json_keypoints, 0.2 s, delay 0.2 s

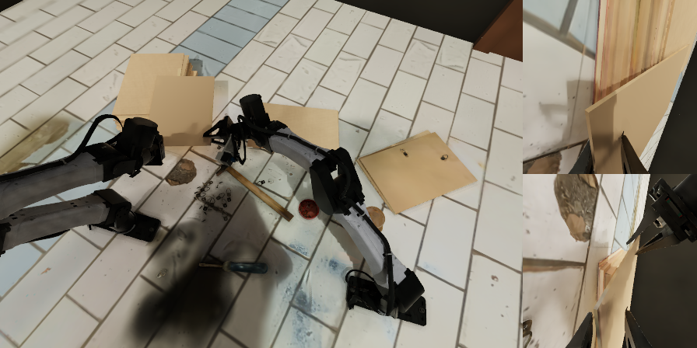R 322 227 72, -23 92 -33, -10 31 95, 27. L 257 370 73, 71 21 -67, 64 18 75, 22. Camera -95 -56 721, 45 11 -88, 27 -96 2
{"right": {"points": [349.8, 116.9, 110.7, 324.2, 219.4, 49.2, 319.5, 234.2, 94.0]}, "left": {"points": [171.4, 344.7, 152.8, 270.7, 374.1, 88.5, 243.6, 366.6, 57.1]}}

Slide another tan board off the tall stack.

{"right": {"points": [351.5, 115.8, 110.0, 327.4, 219.5, 50.8, 323.5, 232.6, 90.1]}, "left": {"points": [171.2, 344.7, 152.6, 283.6, 377.1, 103.2, 230.6, 362.7, 41.9]}}
